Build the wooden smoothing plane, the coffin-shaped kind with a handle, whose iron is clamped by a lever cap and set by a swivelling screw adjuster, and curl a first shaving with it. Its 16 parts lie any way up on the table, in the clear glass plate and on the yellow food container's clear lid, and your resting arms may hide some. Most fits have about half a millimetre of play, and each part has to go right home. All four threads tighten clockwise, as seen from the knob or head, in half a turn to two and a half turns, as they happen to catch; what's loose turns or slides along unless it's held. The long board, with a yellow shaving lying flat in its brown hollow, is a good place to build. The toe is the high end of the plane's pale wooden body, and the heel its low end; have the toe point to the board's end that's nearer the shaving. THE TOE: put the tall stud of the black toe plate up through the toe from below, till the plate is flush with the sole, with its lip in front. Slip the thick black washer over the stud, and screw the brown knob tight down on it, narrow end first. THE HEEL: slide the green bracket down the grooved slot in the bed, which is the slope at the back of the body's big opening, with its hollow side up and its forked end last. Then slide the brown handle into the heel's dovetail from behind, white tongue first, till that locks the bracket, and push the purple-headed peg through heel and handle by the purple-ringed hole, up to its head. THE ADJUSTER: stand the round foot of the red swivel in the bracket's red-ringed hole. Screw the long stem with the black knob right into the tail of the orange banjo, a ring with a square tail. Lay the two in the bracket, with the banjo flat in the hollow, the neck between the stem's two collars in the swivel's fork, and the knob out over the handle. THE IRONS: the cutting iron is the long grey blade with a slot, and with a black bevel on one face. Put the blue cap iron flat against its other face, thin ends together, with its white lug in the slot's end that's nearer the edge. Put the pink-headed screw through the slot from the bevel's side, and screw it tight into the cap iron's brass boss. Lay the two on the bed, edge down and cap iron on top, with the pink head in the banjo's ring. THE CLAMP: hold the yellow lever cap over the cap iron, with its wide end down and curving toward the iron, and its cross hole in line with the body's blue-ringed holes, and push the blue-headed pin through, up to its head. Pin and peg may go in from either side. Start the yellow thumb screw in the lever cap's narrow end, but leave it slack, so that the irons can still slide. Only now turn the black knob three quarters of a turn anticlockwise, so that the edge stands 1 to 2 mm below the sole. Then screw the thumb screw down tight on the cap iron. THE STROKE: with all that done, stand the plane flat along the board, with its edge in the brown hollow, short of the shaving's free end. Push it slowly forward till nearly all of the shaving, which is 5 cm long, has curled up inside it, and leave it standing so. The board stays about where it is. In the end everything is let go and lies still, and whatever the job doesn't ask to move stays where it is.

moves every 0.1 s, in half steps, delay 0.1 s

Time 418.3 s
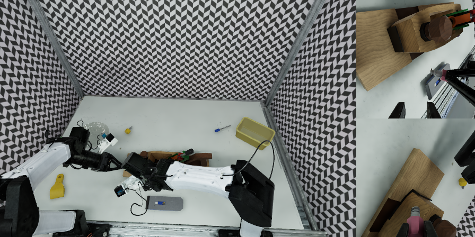C550 R462685332464582544446443562016 L441683336575566505562431463024

R551522440488454456490 L496532450532546511500
R553522440486454457490 L494532452532548509500
R557524437484452457490 L494532450530548509500
R559522435482452457490 L494532448530548507500
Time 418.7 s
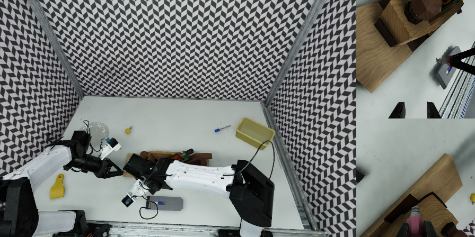C550 R467688326471590533426457552016 L441686332573568501554443438024

R561522435480450457490 L494532446528548507500
R563524433478450457490 L494530446528548507500
R567524433476450457490 L494526452524542505500
R569526433476452457490 L494522456520536503500
